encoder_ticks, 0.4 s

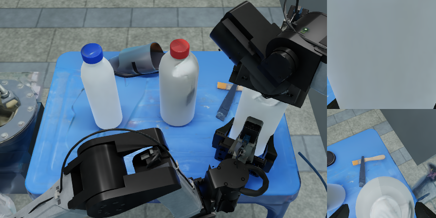R joints 43 82 78 -67 39 62, 292 -186 244, 61 -29 -74, -44 -90 -2, 81. L joints -73 142 70 71 -47 0, 278 -181 77, 90 -44 -1, -44 -90 0, 87. Camera -123 4 722, 58 2 -81, 1 -100 -1
2533,2980,2938,1285,2490,2757,81,1215,3667,2848,2857,1517,2044,87

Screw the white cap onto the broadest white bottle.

2531,2981,2931,1286,2480,2756,82,1215,3667,2848,2857,1517,2044,47
